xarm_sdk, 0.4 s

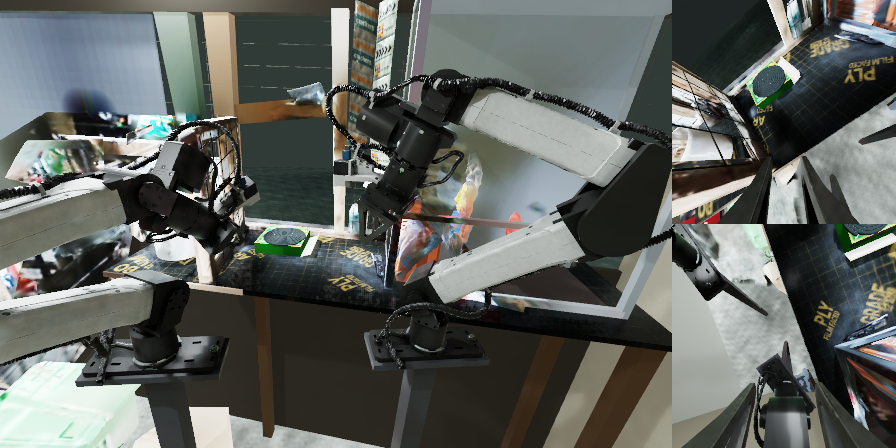R 70 -129 200, 21 30 -93, 82 -57 0, 60. L 181 135 140, 71 -37 -59, -65 -66 -37, 30. Camera -415 -2 407, 92 -12 -37, -11 -99 5
right.set_servo_cartesian([69.5, -129.0, 200.2, -179.7, -21.6, 55.0])
right.set_gripper_position(539)
left.set_servo_cartesian([181.1, 134.9, 140.4, -147.9, -45.7, -68.8])
left.set_gripper_position(270)

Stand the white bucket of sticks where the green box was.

right.set_gripper_position(543)
left.set_servo_cartesian([152.3, 172.1, 153.8, -165.4, -53.8, -41.4])
left.set_gripper_position(276)
